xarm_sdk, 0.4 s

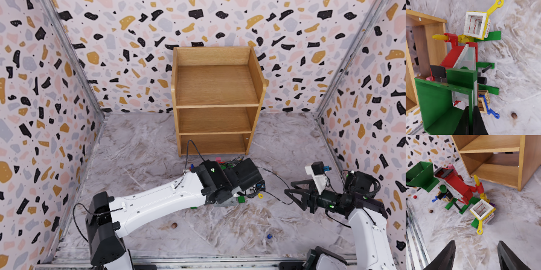R 221 -244 189, 55 73 -40, 65 -68 -34, 50. L 217 -16 221, 52 -14 -84, -85 -7 -51, 3. Camera -127 69 883, 64 -3 -77, -2 -100 2
right.set_servo_cartesian([220.8, -244.3, 188.9, -139.9, -58.4, 8.4])
right.set_gripper_position(468)
left.set_servo_cartesian([216.6, -16.3, 221.2, -148.7, -8.7, -90.7])
left.set_gripper_position(27)

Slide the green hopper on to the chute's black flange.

right.set_servo_cartesian([220.6, -244.3, 188.8, -140.1, -58.4, 8.6])
right.set_gripper_position(475)
left.set_servo_cartesian([219.1, -22.5, 221.8, -148.7, -10.3, -91.3])
left.set_gripper_position(0)
